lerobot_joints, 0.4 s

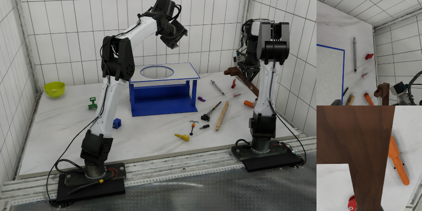R joints -17 101 91 -79 0 -25, 308 -400 147, 0 0 -100, 14 -99 0, 12. L joints -42 123 134 -41 5 -58, 433 -113 324, 57 -65 -50, -7 -65 76, 53. Camera -759 259 685, 85 -19 -49, -22 -98 0
{"right_j1.pos": -17.1, "right_j2.pos": 100.8, "right_j3.pos": 90.5, "right_j4.pos": -79.4, "right_j5.pos": -0.1, "right_j6.pos": -25.1, "right_grip.pos": 13, "left_j1.pos": -42.0, "left_j2.pos": 122.6, "left_j3.pos": 134.0, "left_j4.pos": -41.4, "left_j5.pos": 4.7, "left_j6.pos": -57.8, "left_grip.pos": 59}

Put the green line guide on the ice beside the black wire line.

{"right_j1.pos": -17.1, "right_j2.pos": 100.8, "right_j3.pos": 90.5, "right_j4.pos": -79.4, "right_j5.pos": -0.1, "right_j6.pos": -25.1, "right_grip.pos": 0, "left_j1.pos": -37.4, "left_j2.pos": 126.0, "left_j3.pos": 137.4, "left_j4.pos": -36.7, "left_j5.pos": 4.2, "left_j6.pos": -53.2, "left_grip.pos": 59}
